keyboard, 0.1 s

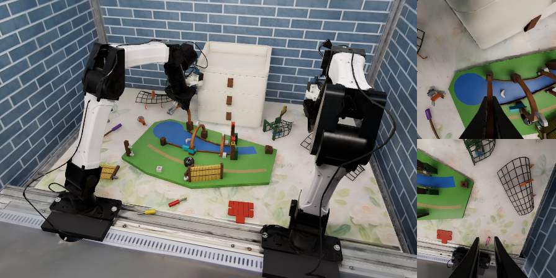R 313 495 686, -1 97 25, 100 0 5, 24. L -86 573 932, 17 96 20, 77 0 -64, 9. Camera 704, 0 62 79, 100 0 0

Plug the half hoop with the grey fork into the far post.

L> f3 x9
